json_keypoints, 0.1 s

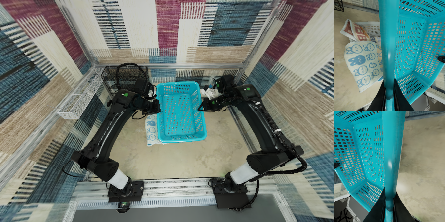R 348 -141 319, 33 48 -81, 23 -87 -43, 12. L 341 99 324, 38 -46 -80, -16 -88 44, 13. Camera -42 58 793, 63 -1 -78, -3 -100 -1
{"right": {"points": [308.3, -199.3, 416.1, 344.4, -127.1, 325.9, 351.7, -155.1, 312.1]}, "left": {"points": [296.2, 155.1, 420.4, 338.9, 84.9, 331.4, 344.0, 113.9, 317.0]}}

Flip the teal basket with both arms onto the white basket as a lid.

{"right": {"points": [286.1, -187.3, 422.6, 351.5, -122.0, 345.4, 358.0, -139.6, 338.6]}, "left": {"points": [280.6, 166.6, 422.9, 348.4, 101.1, 347.9, 354.4, 118.8, 340.6]}}
